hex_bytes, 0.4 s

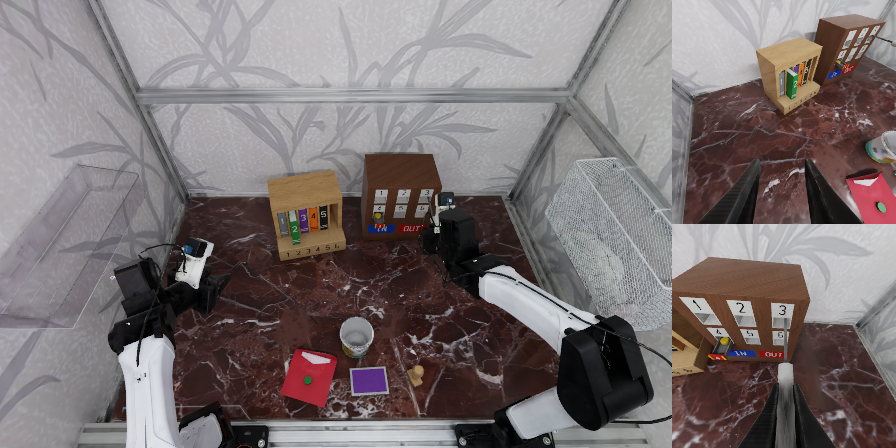R 256 688 565, 2 47 88, 100 -7 1, 16. L -261 659 405, 37 50 78, 91 -1 -42, 44. Camera 889, 0 77 64, 100 0 0

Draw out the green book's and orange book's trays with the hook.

7F47FE8877F680780CFFF80080080080080080085E
